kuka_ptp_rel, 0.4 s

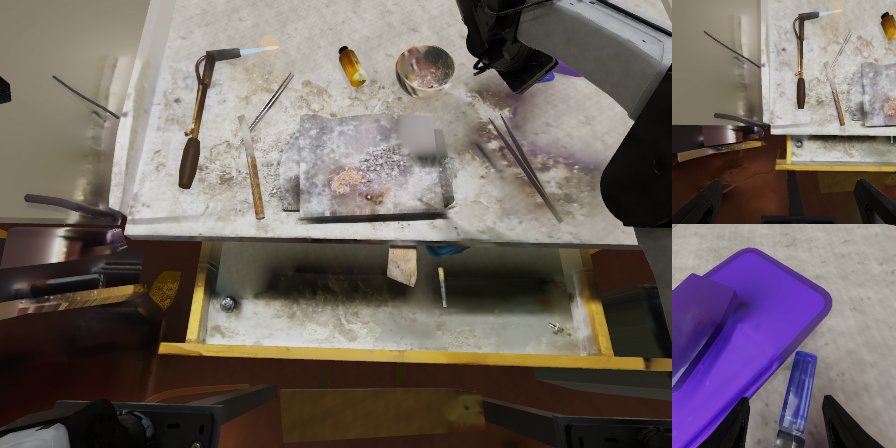R joints 19 156 139 -57 49 75, 574 -251 40, 40 -65 -64, -88 -47 -7, 55. L joints 13 76 97 -84 6 11, 269 354 315, 46 0 -89, 1 -100 1, 95. Camera 94 54 514, 36 3 -93, 3 -100 -2

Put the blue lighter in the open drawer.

R: PTP_REL {A1 -0.02, A2 -0.10, A3 -1.64, A4 2.02, A5 -0.09, A6 -0.39}
R: GRIP(55.6)
L: GRIP(94.6)
